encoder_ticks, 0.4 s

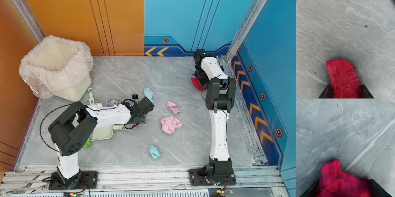R joints -1 148 131 -66 23 76, 519 -377 14, 9 -40 -91, -98 -21 0, 66. L joints -50 110 65 -28 -19 -47, 296 40 14, 43 0 -90, 0 -100 0, 39. Camera -110 1 851, 53 -3 -85, -3 -100 2
2038,3736,3533,1293,2311,2912,66,1481,3299,2787,1729,1835,1516,39

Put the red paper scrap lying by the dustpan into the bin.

2040,3733,3622,1201,2304,2912,62,1493,3245,2851,1603,1846,1524,35
